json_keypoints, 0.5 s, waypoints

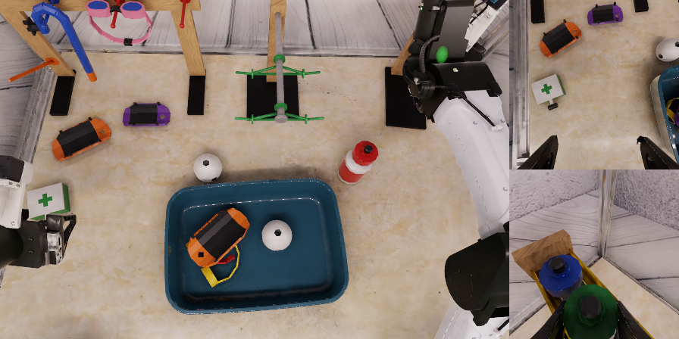R 595 -368 244, 65 -63 -42, -71 -70 -4, 46. L 255 327 224, 54 -4 -84, -8 -100 0, 79. Camera 154 -4 754, 34 1 -94, 2 -100 0
{"right": {"points": [516.8, -292.1, 295.2, 618.1, -344.7, 245.6, 570.9, -391.3, 242.9]}, "left": {"points": [190.5, 332.3, 325.1, 250.7, 277.8, 223.9, 258.9, 376.3, 224.0]}}

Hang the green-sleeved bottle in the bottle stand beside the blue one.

{"right": {"points": [516.6, -290.8, 294.1, 621.6, -339.2, 243.3, 565.6, -394.7, 241.5]}, "left": {"points": [190.6, 332.9, 324.8, 250.6, 277.9, 223.5, 258.9, 377.0, 223.5]}}
